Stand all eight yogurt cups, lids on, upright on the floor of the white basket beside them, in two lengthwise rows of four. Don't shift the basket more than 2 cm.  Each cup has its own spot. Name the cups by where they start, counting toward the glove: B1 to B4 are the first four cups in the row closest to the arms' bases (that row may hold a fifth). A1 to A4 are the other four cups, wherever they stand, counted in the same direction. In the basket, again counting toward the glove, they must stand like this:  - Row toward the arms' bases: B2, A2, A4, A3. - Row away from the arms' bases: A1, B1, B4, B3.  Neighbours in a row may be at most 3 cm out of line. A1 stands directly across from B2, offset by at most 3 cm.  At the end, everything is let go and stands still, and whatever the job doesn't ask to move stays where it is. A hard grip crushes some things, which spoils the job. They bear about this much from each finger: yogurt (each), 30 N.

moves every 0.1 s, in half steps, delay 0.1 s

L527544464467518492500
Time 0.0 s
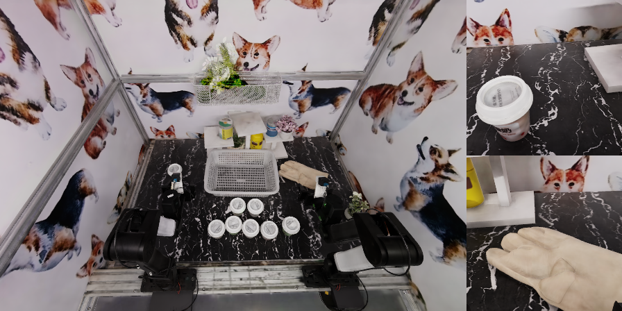C550 R582696367494524597600504505090 L434695372493524597600508505091

L556590429432538482500
L587584361407562487500
L606576306390580494500
L606534282396588510500
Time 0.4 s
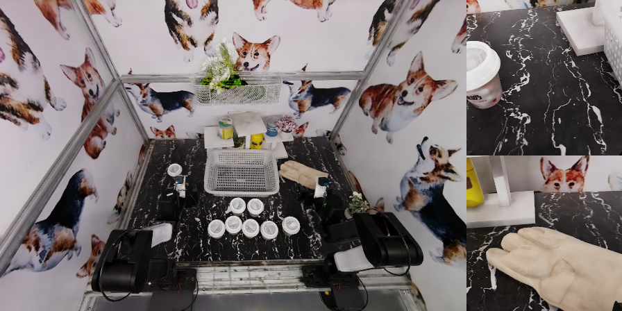C550 R582696367494524597600504505090 L442699360513548587599502483091

L608504265397598521500
L609484264403602537500
L606466263412606548500
L597466292429596549500
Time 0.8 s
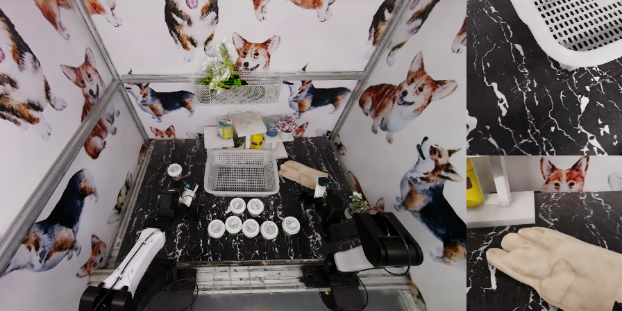C550 R582696367494524597600504505090 L459693339535575557584502445091

L573478329443580548500
L535502387463548537500
L515512437477528525500
L501510470487512516500
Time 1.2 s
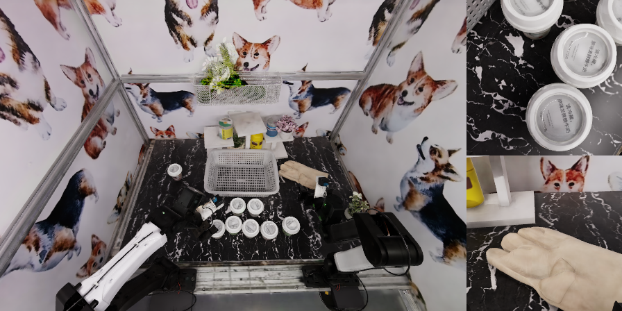C550 R582696367494524597600504505090 L472689319537589526556500417091

L498498488495504507500
L497492497
L496492498
L497492497
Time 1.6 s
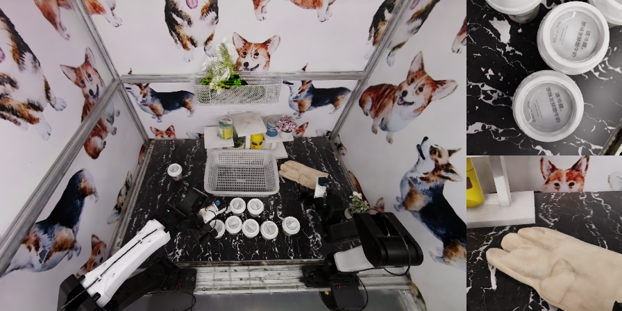C550 R582696367494524597600504505090 L472690318535591524555500417091

L497492497
L499492498
L500494500
hold
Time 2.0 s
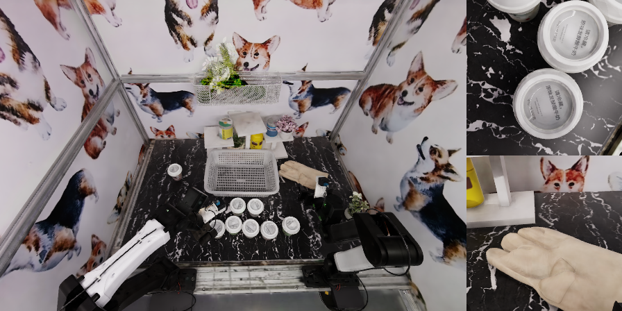C550 R582696367494524597600504505090 L471689318535591523555500417091

hold
hold
hold
R476554465461482491500 L512514511506500498500
R452608428423464484500 L525530523510500494500
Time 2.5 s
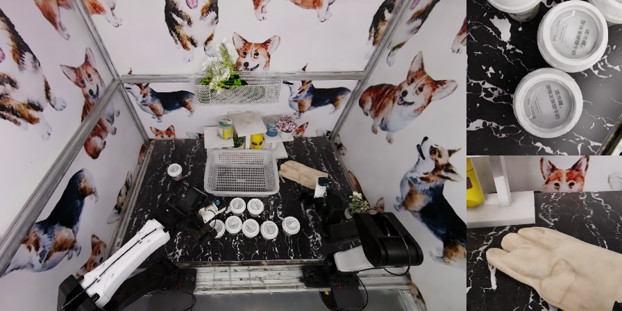C550 R582697367494527596600504506090 L471689318534591524555501417091

R417592368402438480500 L536562530510498494500
R392570319391420482500 L540592532506496495500
R376528288394406474500 L533590524502496499500
R367490269401396466500 L525574521500496500500
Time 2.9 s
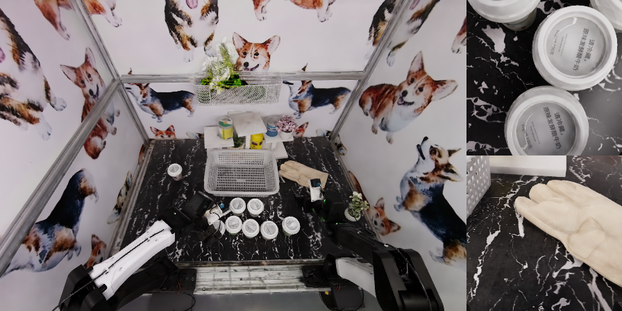C550 R572701356477555580596500528090 L476701319534591524553502416091

R361468264407390453500 L514542514500496497500
R362456263417386442500 L508524506500496497500
R379466286431396440500 L502518499
R414484324447418440500 L497518497
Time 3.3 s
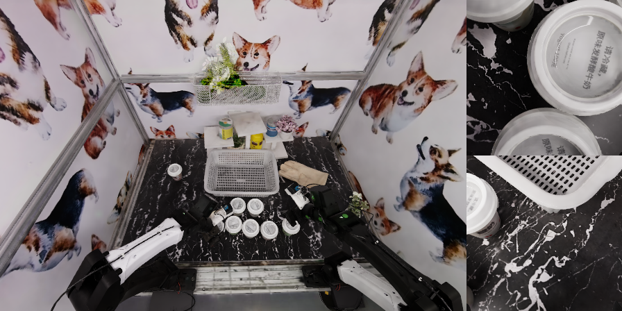C550 R543687330452578541564499577090 L478704321535590525554502416091

R468514391466454453500 L496520495496498501495
R490522438477476467500 L496520495496498501495
R507512471490490482500 L496520495496498501493
R505494488496496493500 L496520495496498501493
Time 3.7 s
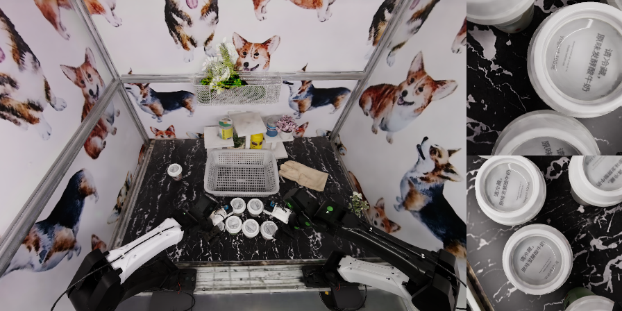C550 R537690317462591519545500589090 L478705321535590525554502416085

R505494493 L496516495496498501493
R505496493 L499508496497498500493
R503496495 L502502499499500498493
R503496495 L502500499499500498493
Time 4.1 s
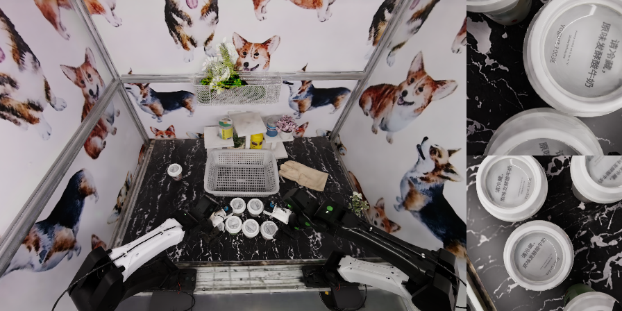C550 R538690317463591518545501589090 L478707321534591524555501416074

R502496496 L488488495495502504493
R502498496 L475476492489506509493
L466446503485506513495
L465418514485506513495
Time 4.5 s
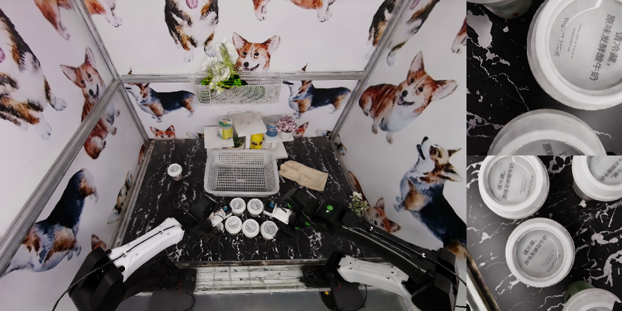C550 R538689316464592517545501589090 L475705320531593520555500416071

L482378544486506512506
L492358559486508512500
L515352589490508506500
L528358607496506501500
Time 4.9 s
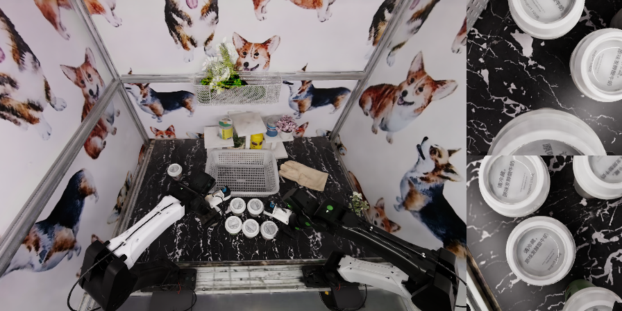C550 R538690316464592517545501589090 L475683335527594519555500417071

L542394627499506496500
L550422643504506492500
L552478658506506492500
L551518666506506492500
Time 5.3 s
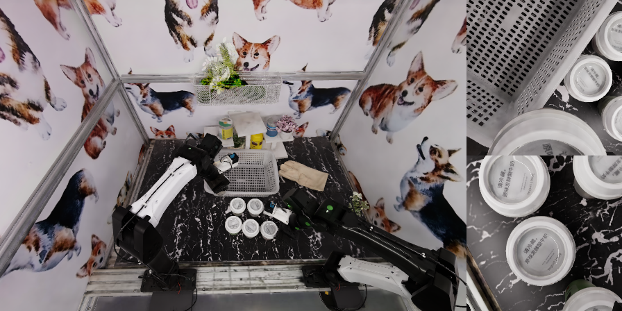C550 R538690316464592517545501589090 L485669361530593522555502417071

L548556662506506492500
L548574662508504491500
L544576641509504492500
L543570626511502491500
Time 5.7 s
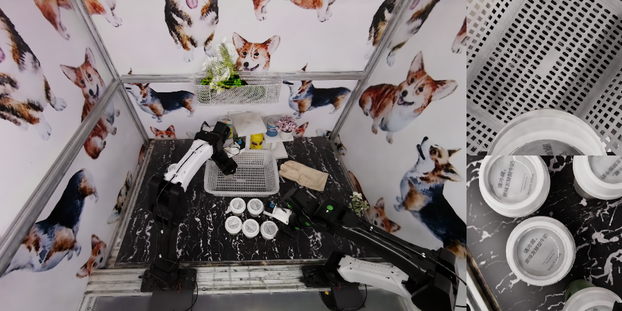C550 R538689316464592517545501589090 L492685386531593520555500417071

L535550594511502491500
L527532572508502491500
L513508547506502492500
L507494533506502492500
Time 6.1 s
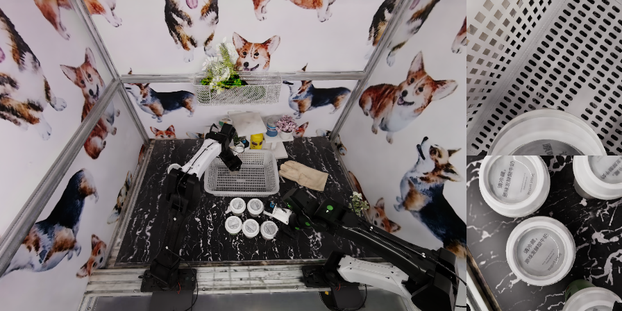C550 R538689316464592517545501589090 L497696398532592522555501417071

L501486517506502495500
L500484513506502495500
L502484512506502495500
L502484512505502496500
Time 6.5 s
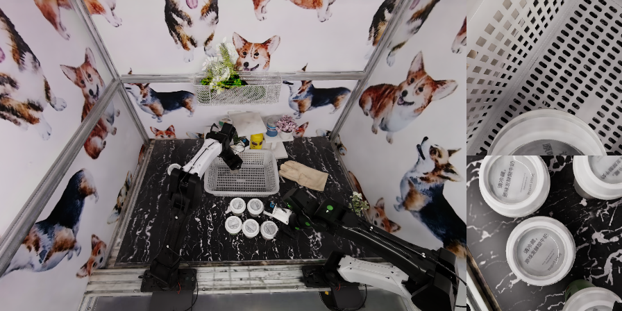C550 R538689316464592517545501589090 L497696399533592523556501417071

L501486510505502496500
L499486508
L501488507
L501488507
L501488507
